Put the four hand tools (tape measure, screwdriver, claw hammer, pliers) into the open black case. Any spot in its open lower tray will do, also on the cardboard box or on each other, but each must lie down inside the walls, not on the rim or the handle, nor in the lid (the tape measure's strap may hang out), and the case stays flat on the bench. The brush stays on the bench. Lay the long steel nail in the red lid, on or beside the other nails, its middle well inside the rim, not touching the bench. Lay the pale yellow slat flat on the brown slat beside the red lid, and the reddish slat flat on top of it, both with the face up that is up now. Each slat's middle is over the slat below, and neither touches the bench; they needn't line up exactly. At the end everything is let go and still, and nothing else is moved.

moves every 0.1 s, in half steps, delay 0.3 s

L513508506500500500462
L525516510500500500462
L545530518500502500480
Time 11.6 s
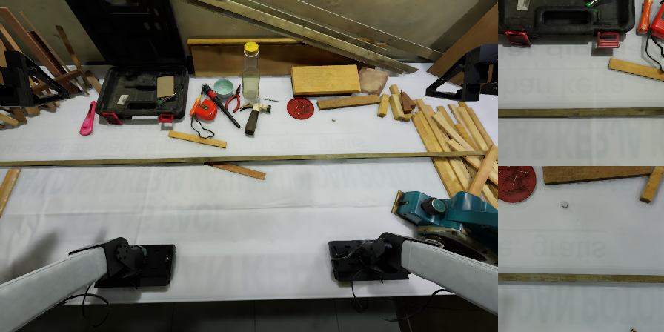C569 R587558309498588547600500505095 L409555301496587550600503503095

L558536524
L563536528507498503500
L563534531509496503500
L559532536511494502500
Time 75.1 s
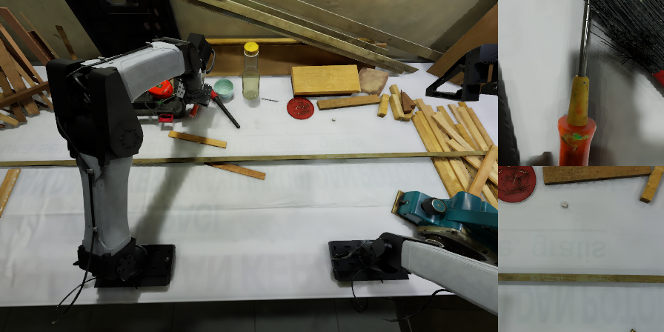C569 R587558309498588547600500505095 L447630362479594527596525490049

L499506498
hold
hold
hold
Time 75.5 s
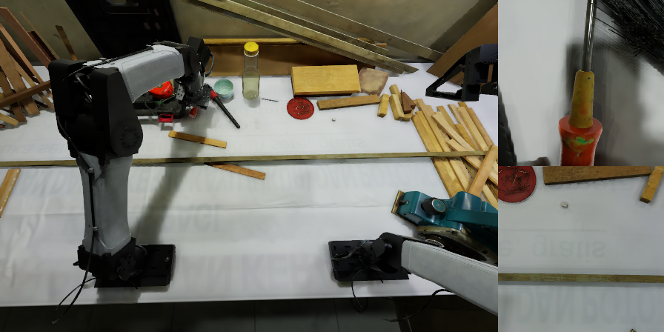C569 R587558309498588547600500505095 L446632361479594525596525490049

hold
L500498500500500500460
L502498499500500500460
L500498500500500500478
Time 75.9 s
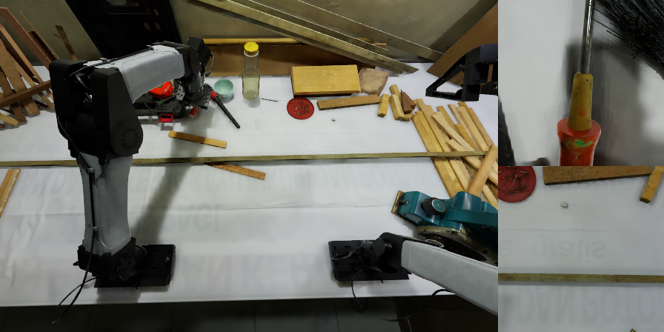C569 R587558309498588547600500505095 L446632361479594525596524490049

L502498499499500498489
L502498499499500498489
L502498499500500500489
hold
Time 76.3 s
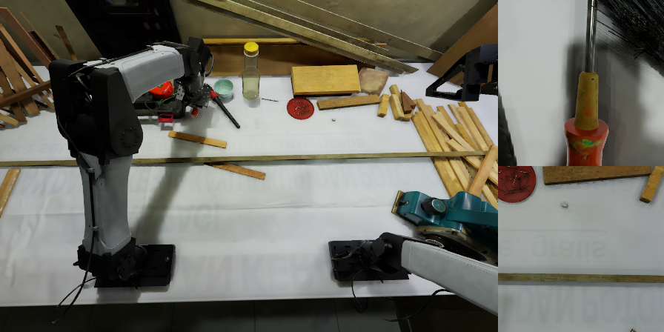C569 R587558309498588547600500505095 L446632361479594525596525490020

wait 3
L502486499
L502476499
L502454499
L499434503
L493410507504504500490
L484396505507508500490
L458400501508518502490
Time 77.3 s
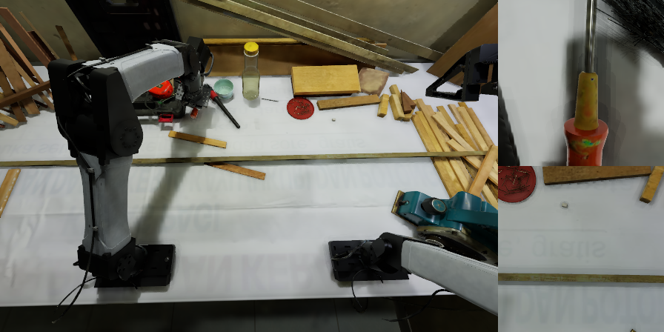C569 R587558309498588547600500505095 L446631360479595523596524489020

L434400497511526502490
L416404502515536505490
L409414511519544504490
L415430524522552505490
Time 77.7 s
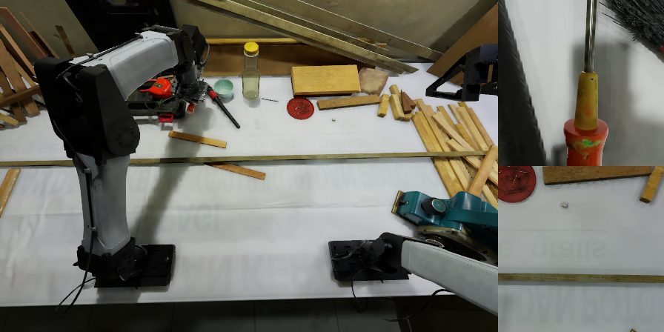C569 R587558309498588547600500505095 L443624360480595522596524484020

L421442529522560505490
L426444540523564506490
L430442547525566505490
L433438555528566506490
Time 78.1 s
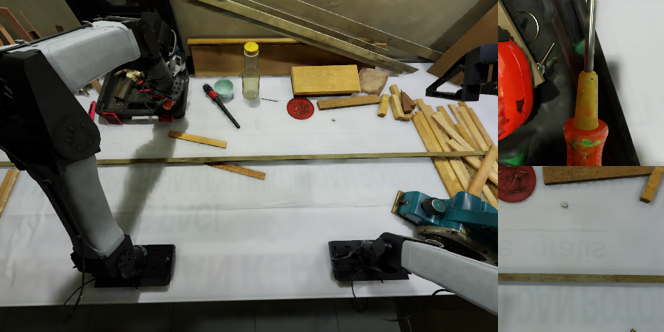C569 R587558309498588547600500505095 L427618357484595526591525467020

L436436556528566506490
L434436564528566506490
L431436573529566508490
L431454578525562505490
